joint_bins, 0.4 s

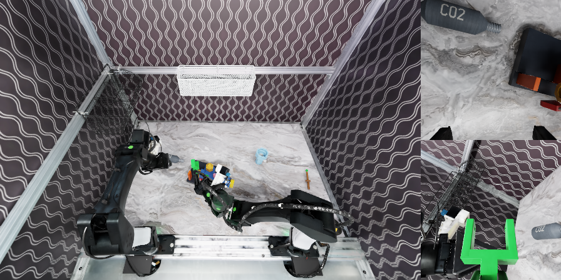R joints 73 99 48 50 40 64, 234 108 233, 83 55 -1, 25 -38 -89, 11. L joints 3 78 69 -61 16 -4, 299 271 188, 35 -24 -91, 1 -97 26, 65. Camera -104 45 890, 62 1 -79, 1 -100 0

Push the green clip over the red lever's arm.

155 155 134 142 184 168 0 128 128 128 128 128 128 178
